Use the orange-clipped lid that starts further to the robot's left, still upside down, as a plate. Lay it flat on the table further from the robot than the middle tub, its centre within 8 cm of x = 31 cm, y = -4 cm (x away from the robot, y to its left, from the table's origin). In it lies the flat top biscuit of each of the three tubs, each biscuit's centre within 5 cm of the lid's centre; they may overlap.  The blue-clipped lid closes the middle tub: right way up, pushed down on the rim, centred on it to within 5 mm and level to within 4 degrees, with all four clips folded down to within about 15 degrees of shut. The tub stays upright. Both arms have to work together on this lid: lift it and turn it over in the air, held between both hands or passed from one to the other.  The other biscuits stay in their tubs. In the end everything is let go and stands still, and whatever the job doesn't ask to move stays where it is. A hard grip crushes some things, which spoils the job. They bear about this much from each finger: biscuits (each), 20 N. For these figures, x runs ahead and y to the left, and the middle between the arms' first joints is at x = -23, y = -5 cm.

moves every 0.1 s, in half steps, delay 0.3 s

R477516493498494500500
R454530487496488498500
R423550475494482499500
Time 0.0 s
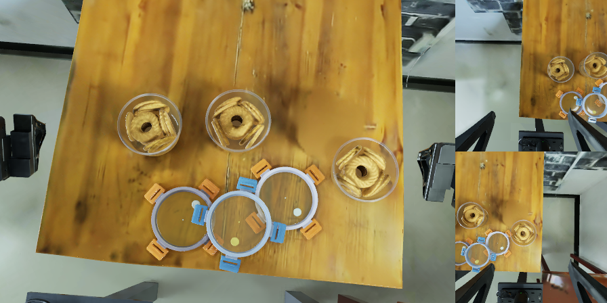C576 R570619278502588548600499497092 L431618286502588548600502492092

R402556467496478496500
R388566457494476497500
R382574457492478497500
R380580456490480497500
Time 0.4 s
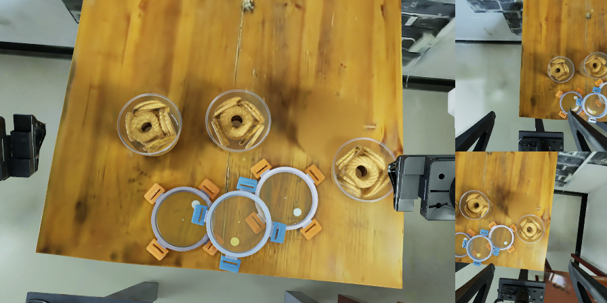C576 R561626276497590543600500508092 L431618286502588548600502492092

R382582457490482497500
R382582457490482497500
R382582457490484497500
R381586459488482497500
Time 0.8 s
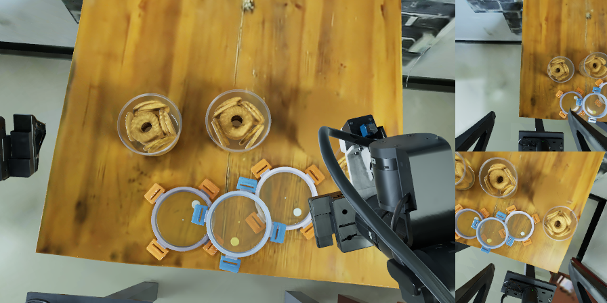C576 R538641269490593535596499529092 L431618286502588548600502492092

R380592458485482496500
R391584460487484495500
R401574463489486495500
R422558471492490497500
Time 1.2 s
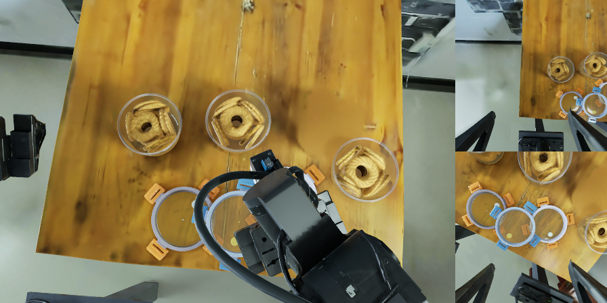C576 R516655261486595527589500546092 L431618286502588548600502492092

R437548477494492497500
R464528486
R483512492
R492500499
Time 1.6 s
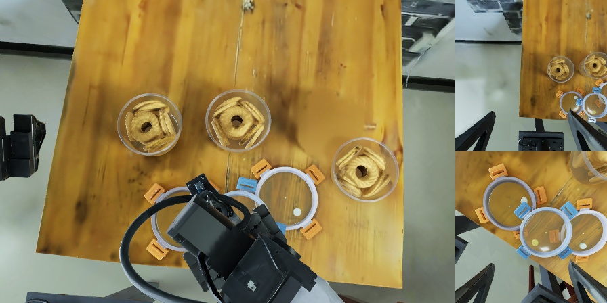C576 R500667256486597519583501556092 L431618286502588548600502492092

R492498499
R492498499
R492498499
R494498501
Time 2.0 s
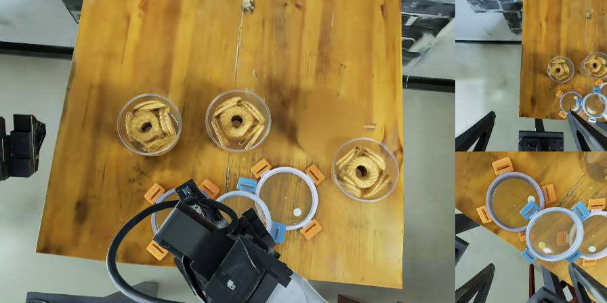C576 R497670255488598517582500557092 L431618286502588548600502492092

R496500500
hold
hold
hold
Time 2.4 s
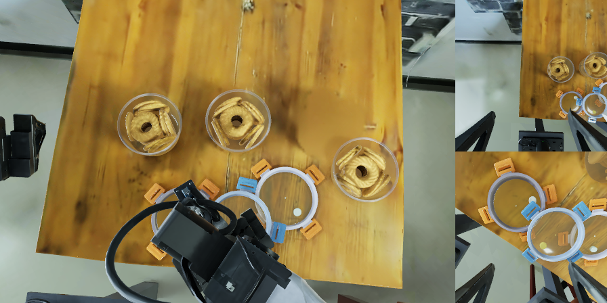C576 R496670254487598518583501556092 L431618286502588548600502492092

hold
R496514504500500500481
R493528507500500500481
R495544505498500498471
R500550502498500496480
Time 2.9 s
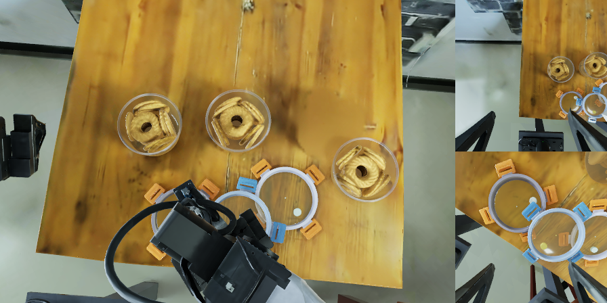C576 R496670255486597518583501556087 L431618286502588548600502492092

R500552500498500496471
R500550500498500496480
R504538500498500496491
R506532497498500496492
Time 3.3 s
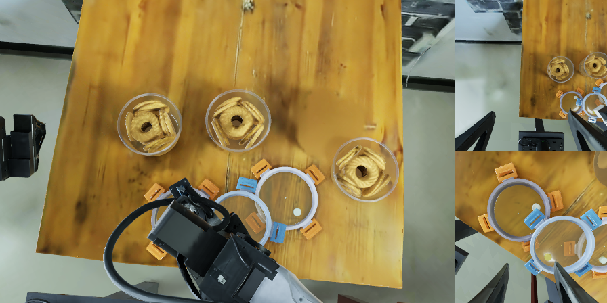C576 R493676256485597519583502556049 L431618286502588548600502492092

R506528497498500496493
R506530497
R508528497
R508524497
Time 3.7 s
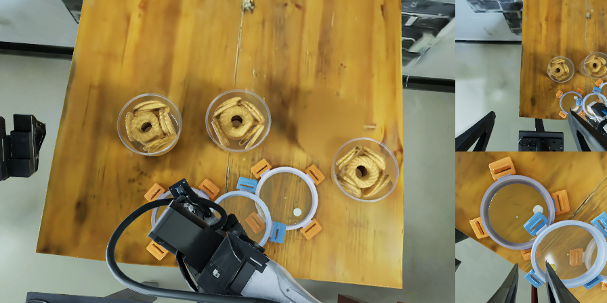C576 R493681257485597519583502556031 L431618286502588548600502492092

R508524497
R507524495
R509524495
R509518495
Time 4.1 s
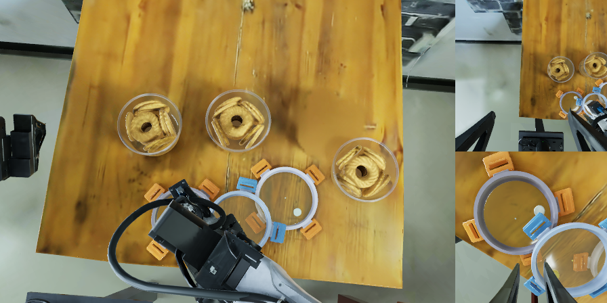C576 R492685257485597519583502556028 L431618286502588548600502492092

R507512495
R508508497498500498482
R508506497498500498482
R508506497498500498482
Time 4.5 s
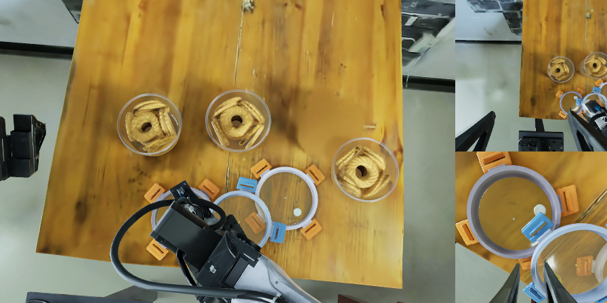C576 R492687257486597518583502556028 L431618286502588548600502492092

R508506497498500498490
R508506497498500498493
R508504497498500498493
R505504495498500498493
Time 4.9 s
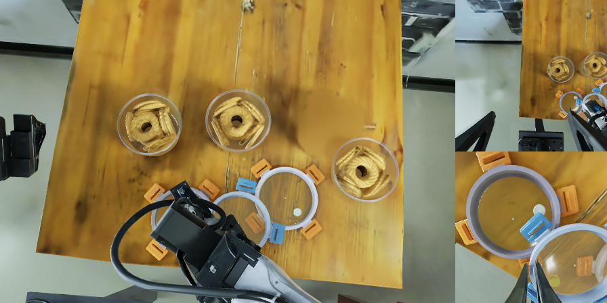C576 R492687257486597518583502556008 L431618286502588548600502492092

R505504495
R505504495
R505504495
R505504495
R504504496
R504504496
R504504496
R504488496
R505472495
R502432498
R496396500
R490364521507502511493
R494348537514504520493
R538378552514508518493 L511518493
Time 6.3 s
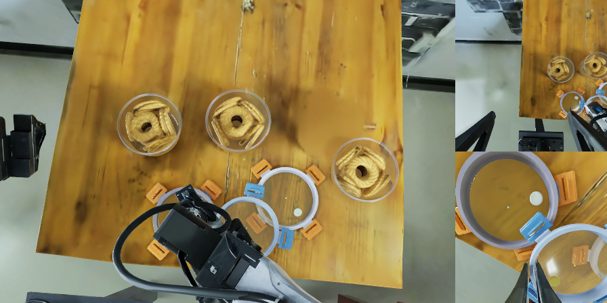C576 R497685254493599513583498556008 L431618286502588548600502492092

R581412559512510515493 L524536483498498500500
R616440563509510511493 L543562469496494498500
R634458559509508509493 L553574458498490498500
R645470552507504505493 L560590449498486498500
